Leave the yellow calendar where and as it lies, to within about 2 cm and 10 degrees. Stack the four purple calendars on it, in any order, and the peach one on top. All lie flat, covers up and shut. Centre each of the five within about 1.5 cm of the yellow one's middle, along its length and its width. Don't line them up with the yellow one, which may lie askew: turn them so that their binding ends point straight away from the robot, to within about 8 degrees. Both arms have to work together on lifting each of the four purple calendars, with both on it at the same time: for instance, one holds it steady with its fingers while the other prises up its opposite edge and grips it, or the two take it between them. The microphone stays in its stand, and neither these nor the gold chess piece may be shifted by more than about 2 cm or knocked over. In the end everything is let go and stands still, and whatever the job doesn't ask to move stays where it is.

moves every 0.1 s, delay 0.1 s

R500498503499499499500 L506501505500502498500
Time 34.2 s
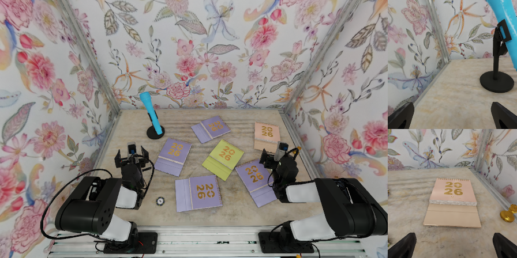C550 R602668359524528593597494477093 L425658354463504593591522536093

R499496505498497499500 L511502510499504496500
R499496507494496498494 L523505520498507492493
R499494510492494497494 L534506529497510488493
R498497511487492496490 L549510536495513483489
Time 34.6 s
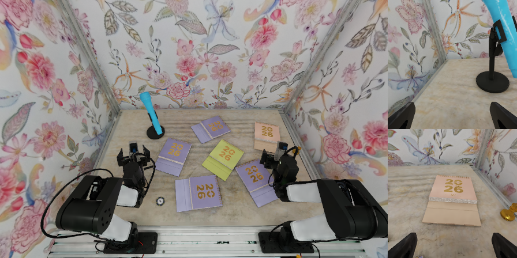C550 R602669359523531592597493478089 L428658357466506594593520532088

R497504509481491496493 L557514538492515479493
R496510505476488497489 L570518538489516475488
R495513501472487498492 L578522536485516473492
R494520494468485500489 L591526530481516471488
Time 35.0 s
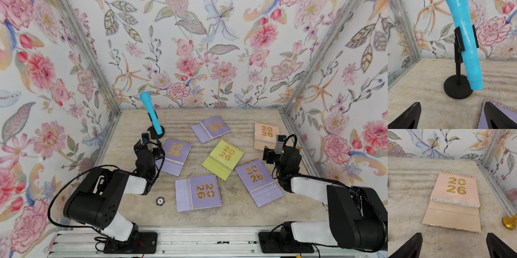C550 R602667364517544588598487487075 L447659370484514598599502516074

R492526488465483501492 L597529523478515470492
R490525480464482504490 L604532510474513471489
R489524475463481506493 L607533500471511471493
R486521469464480510493 L609533485468509473492
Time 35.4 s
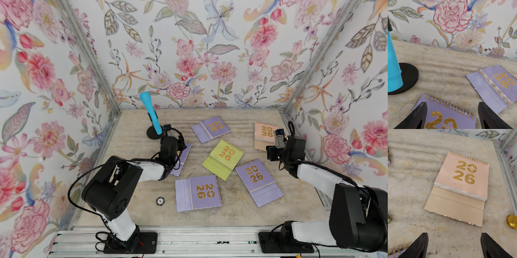C550 R603669364507567574599486504062 L481663379509532594597475499060

R484517464465480513500 L608533475466507475495
R482515459467481516500 L602534460465504479500
R480513457469482518500 L597534451464501482500
R478511457471483520500 L586530440464499487500
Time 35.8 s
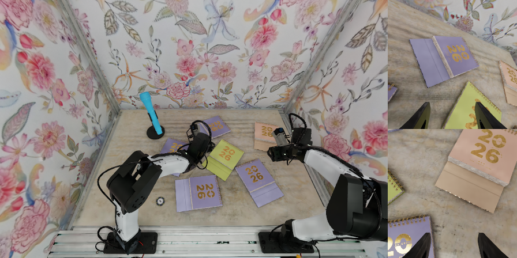C550 R602672358489585551598499521057 L519669372531551580587451498053

R477510458474484522500 L578525435464497490500
R476508460477486523500 L563522431466495493500
R476507462479488523500 L553523429468494496500
R477506467483491522500 L539527430471493500500
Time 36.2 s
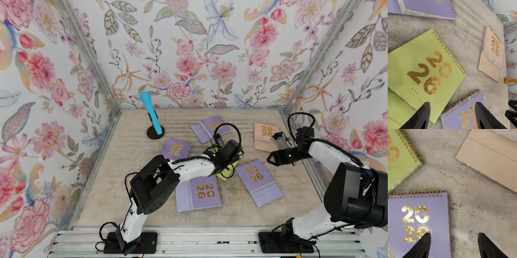C550 R598676349469591528593522530057 L549672353541568561580441512053

R479505472485492521500 L531528434474492502500
R481505476488494519500 L521527443478492504500
R483504481490495518500 L514523452482493504500
R486500486494497513500 L504516470488493504500
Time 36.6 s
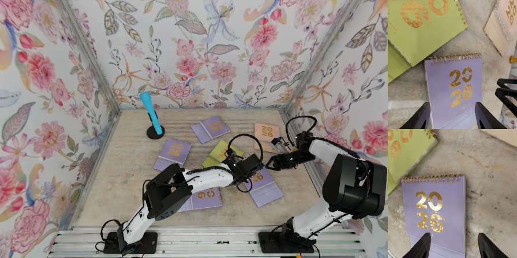C550 R595680343454588514586540532057 L562677333541579545579444527053

R489497490496498509500 L498509485493494503500
R491495493498498507500 L495505495496495502500
R491495493497499506500 L496503498498497502500
R492495493497499506500 L497502500498498502500
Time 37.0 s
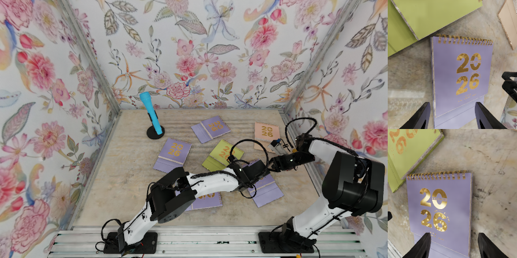C550 R594681342450585512583545532057 L564679327538583541578447533053

R492496493496499506500 L497502500
R493496494497499505500 L498502500
R496497496498500503500 L498503499
R498498499 L498504499
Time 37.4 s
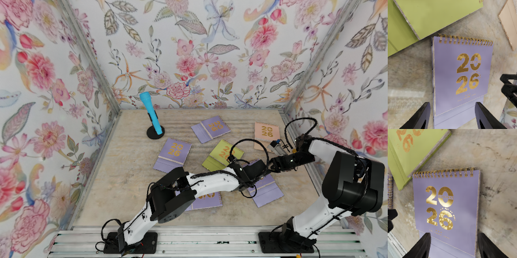C550 R592680340446584510581549532057 L563679327538583541578448535053

L498504500
hold
hold
L501498500
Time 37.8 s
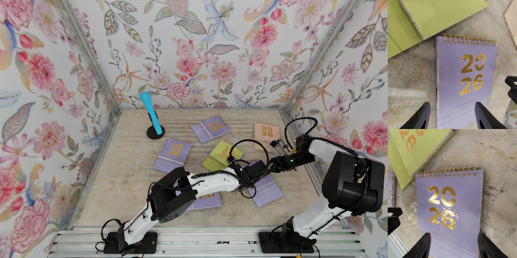C550 R592679340445583509581550532057 L563680326536584540579450535053

L501498500
L501498500
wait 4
R501506500 L503500503501500499500
R501510501 L506501506502501498500
R502515501 L507506509502501498500
R502517500499502500500 L507511511
R501518499 L504518510501502500500
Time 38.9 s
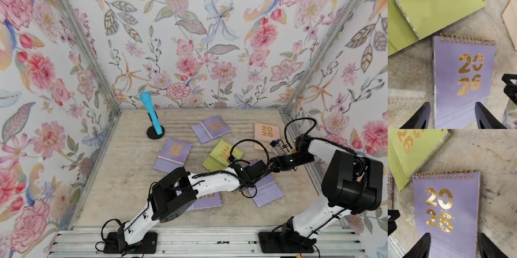C550 R592681341445583510581549532057 L564681327537584540578449535053

R501518498 L501521509
R501517498 L499520506501502501500
R500516497 L498520502
R500512497 L500516498500502501500
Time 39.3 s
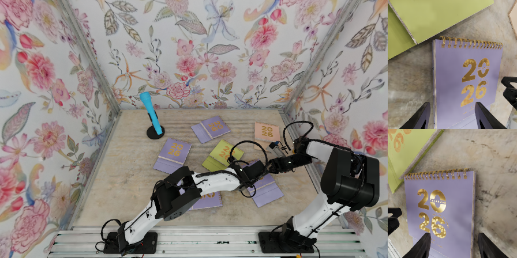C550 R593685341445583510581550531057 L565685329537584541578449535053

R500509497 L502511496499501500500
R500507498 L503507497
R499506496 L503504498
R499505496 L502503500
